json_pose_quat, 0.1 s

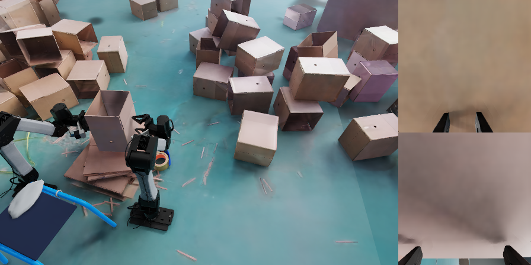R 358 -128 219, 21 98 -1, 8 0 100, 84. L 333 58 219, 17 -99 -1, -5 0 -100, 28. Camera -362 -605 1079, 64 13 -76, 20 -98 1
{"right": {"position": [0.358, -0.128, 0.219], "rotation": [0.046, 0.101, 0.705, 0.701], "gripper": 0.084}, "left": {"position": [0.333, 0.058, 0.219], "rotation": [0.044, -0.077, 0.706, -0.702], "gripper": 0.028}}

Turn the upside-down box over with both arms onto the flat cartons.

{"right": {"position": [0.346, -0.123, 0.212], "rotation": [0.049, 0.072, 0.705, 0.704], "gripper": 0.083}, "left": {"position": [0.329, 0.053, 0.211], "rotation": [0.081, -0.100, 0.704, -0.699]}}
